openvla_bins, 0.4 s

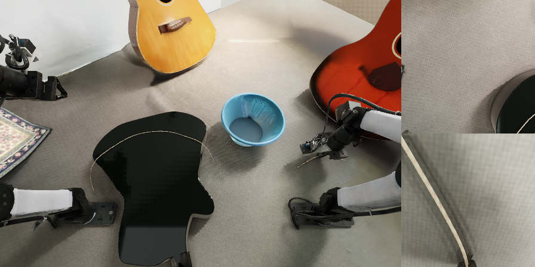R 471 85 749, -1 52 85, -11 -85 52, 2. L -433 -110 533, 0 6 100, 100 1 0, 92. Camera 708, 0 -50 -87

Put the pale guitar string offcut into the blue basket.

119 85 62 150 146 162 0 128 128 128 128 128 128 255
